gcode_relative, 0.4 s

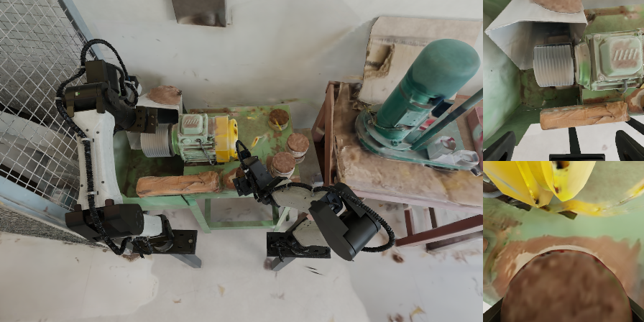R 235 -49 30, 55 30 -78, 48 -88 0, 84. L 274 268 295, 42 0 -91, -2 -100 -1, 94. Camera -161 -45 896, 47 2 -88, 3 -100 -1

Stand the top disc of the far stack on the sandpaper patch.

T1 G91 G1 X-0.4 Y-0.1 Z-4.7 A-0.1 B0.0 C-0.1 S94.0
